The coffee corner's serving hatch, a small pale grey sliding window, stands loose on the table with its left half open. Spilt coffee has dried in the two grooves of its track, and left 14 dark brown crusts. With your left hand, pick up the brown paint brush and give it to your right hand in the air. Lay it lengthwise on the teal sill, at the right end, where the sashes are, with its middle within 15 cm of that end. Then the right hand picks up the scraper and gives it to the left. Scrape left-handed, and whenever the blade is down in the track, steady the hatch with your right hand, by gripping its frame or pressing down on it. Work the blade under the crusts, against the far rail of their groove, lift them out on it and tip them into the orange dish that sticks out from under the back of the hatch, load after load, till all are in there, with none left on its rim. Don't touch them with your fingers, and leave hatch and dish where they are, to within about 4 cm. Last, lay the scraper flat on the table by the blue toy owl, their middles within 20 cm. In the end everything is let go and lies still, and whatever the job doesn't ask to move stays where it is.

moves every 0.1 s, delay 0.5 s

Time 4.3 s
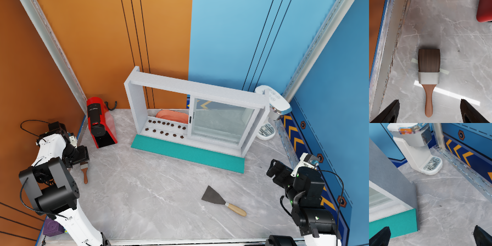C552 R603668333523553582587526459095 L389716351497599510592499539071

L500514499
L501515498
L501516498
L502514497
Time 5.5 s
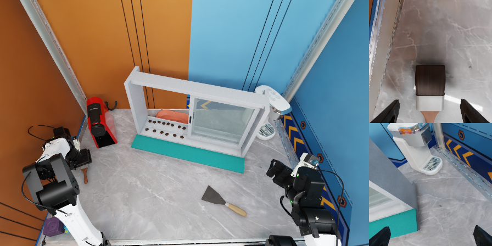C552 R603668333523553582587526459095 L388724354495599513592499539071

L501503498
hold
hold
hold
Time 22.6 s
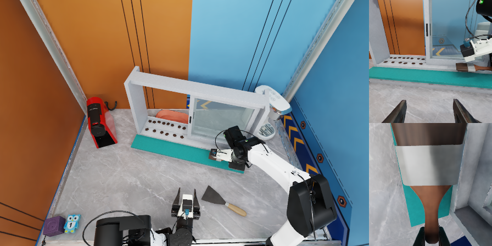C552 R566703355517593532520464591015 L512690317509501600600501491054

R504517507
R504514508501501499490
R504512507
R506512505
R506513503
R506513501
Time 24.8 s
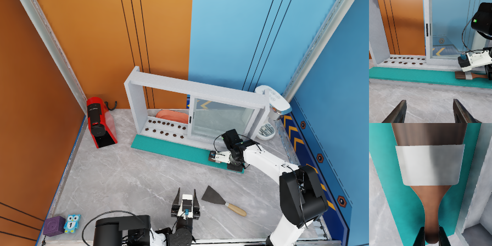C552 R568713358519593531520465592015 L511690317509501600600501491054

hold
hold
hold
R498493497
R497486494
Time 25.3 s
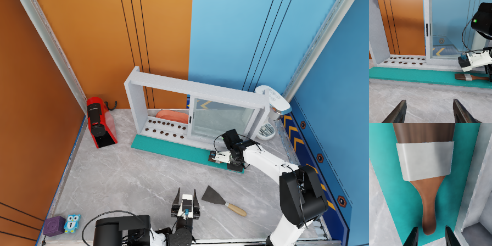C552 R568713358520593532519464591031 L511690317509501600600501491054

R492477481497502502500
R486467470496504504500
R482466462496506507510
R482471457495508509510
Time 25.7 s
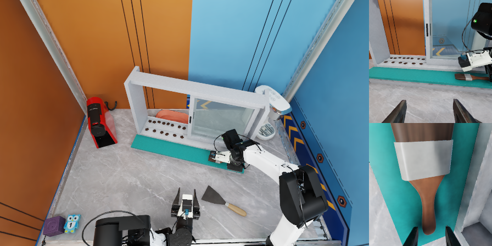C552 R568713358520593532520465591031 L511690317509501600600501491054

R483482453493509509506
R488491462493507507500
R489495459491507507508
R488494457491508508507
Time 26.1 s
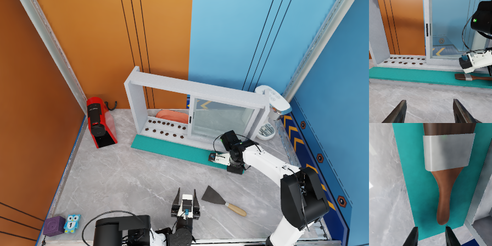C552 R566709350522594526523469592036 L511690317509501600600501491054

R485493451491509510500
R487492460493507509500
R488492463494507508507
R489494467494507507507
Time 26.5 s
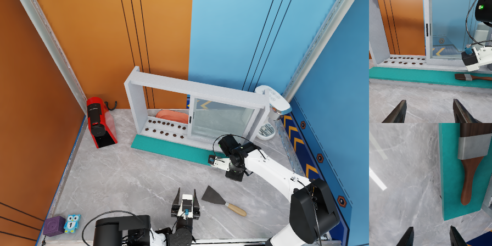C552 R563706340519596519531476592045 L511690317509501600600501491054

R489494467494506507500
R489494470494505507500
R491494475495504507500
R492494478495504506500
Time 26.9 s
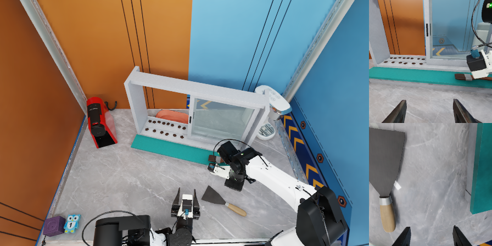C552 R561705329515598511539484591051 L511690317509501600600501491054

R494494482496503505500
R494494484497502505500
R494494484497501505500
R494494484497501505500
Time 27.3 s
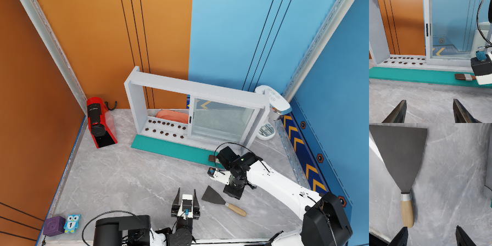C552 R559705322512599506543489590055 L511690317509501600600501491054

R493494484497501505500
R494495484497501504500
R495495487498501504500
R496495490498500504500
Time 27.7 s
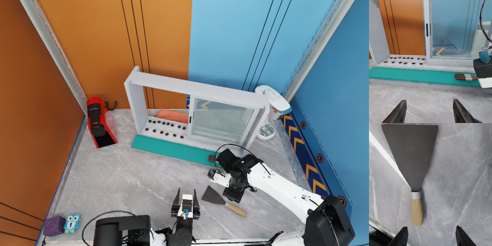C552 R558705318510599503547493588055 L511690317509501600600501491054

R496494492499500503500
R496494493499500503500
R497494493499500503500
R497494493499499503500
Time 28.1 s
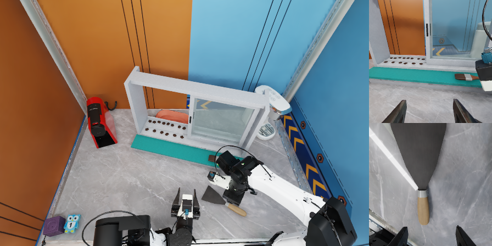C552 R557705316509600501548495588055 L511690317509501600600501491054

R497495494499499503500
R498497496
R499499498
hold
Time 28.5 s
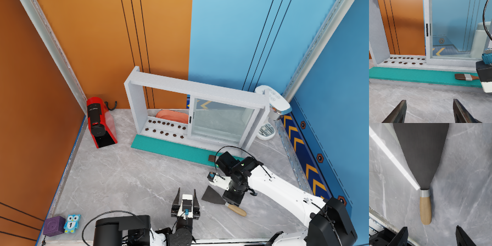C552 R557704315508600500549496587055 L511690317509501600600501491054

hold
hold
hold
R499507500
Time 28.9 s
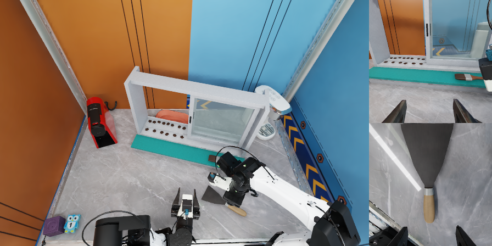C552 R557703314506600500548497587055 L511690317509501600600501491054

R499513500
R498527500
R496534501
R495533503
R494530506501501501500
R493525508502502501500
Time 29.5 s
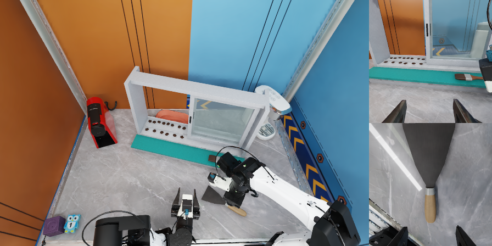C552 R557704313506600499548498588055 L511690317509501600600501491054

R494523507502502501500
R495521506
R496515505
R496513505
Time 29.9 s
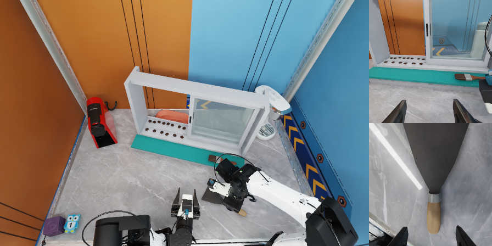C552 R558713311507600497547499588055 L511690317509501600600501491054

R497513504
R498514502
R499515501
R499513502
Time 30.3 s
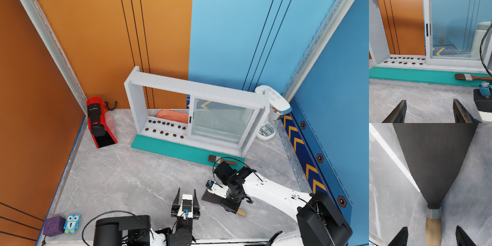C552 R557719312507600498548499588055 L511690317509501600600501491054

R499511502
R499510502
R499508502
R499507501
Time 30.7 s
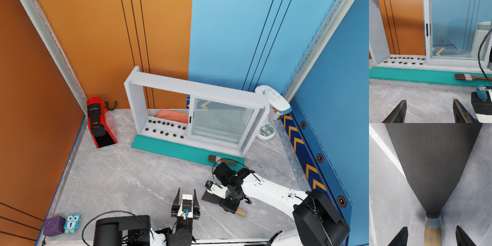C552 R556721312506600499548498588055 L511690317509501600600501491054

R500506501
R500506501
R500506500
R500505500
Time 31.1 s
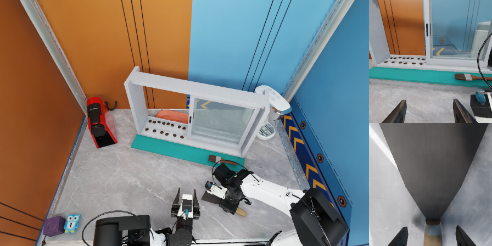C552 R556723312506600499548498588055 L511690317509501600600501491054

R500503500
hold
hold
hold
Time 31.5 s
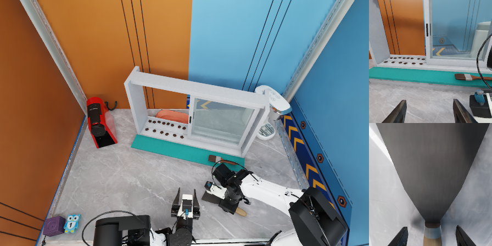C552 R556724313506600499548498588055 L511690317509501600600501491054

R501500500500500500460
R501500500500500500460
R501500500500500500464
R501500500500500500481
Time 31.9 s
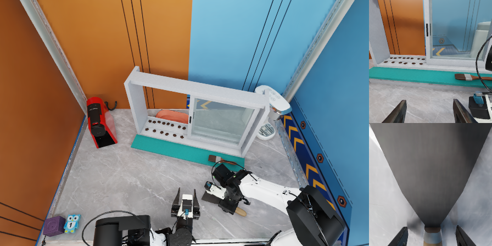C552 R556724313506600499549498587055 L511690317509501600600501491054

R500499500500500500482
R500499500500500500482
hold
R500493500
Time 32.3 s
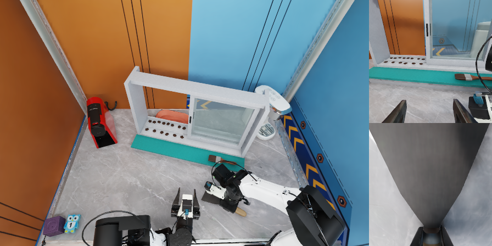C552 R556725313506600499549498587020 L511690317509501600600501491054

R500487500
R498474503500502500490
R495460508502503501490
R488455520505509503490
R485458526505515503490
R489470521503514501490
R488476522503517501490 L507503500
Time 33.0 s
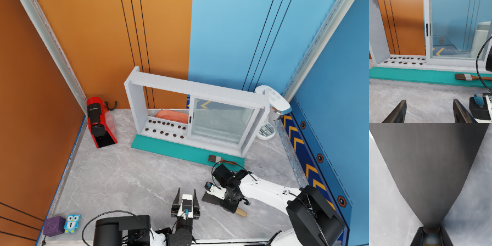C552 R556724312507600497549499587020 L511690317509501600600501491054

R487479524503520501490 L514505500
R488480524503518501490 L516506500
R486478527505519501490 L527511500
R486478528505521501490 L536514499
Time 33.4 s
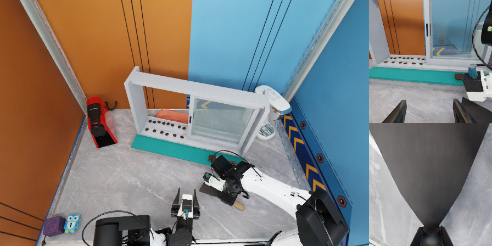C552 R551711319503600503556496582020 L511690317509501600600501491054

R488481525504519501490 L536514499
R487480527506521501490 L528512498
R486479528506524501490 L519511498
R483477530508527502490 L513510499
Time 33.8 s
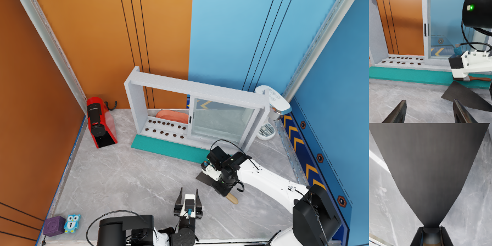C552 R546706326501600505569496572020 L515691318508501600600501492054

R482478529509528502490 L508509499
R482480524509529502490 L504508499
R484482522508528502490 L504507499
R490486517507522501490 L504507499
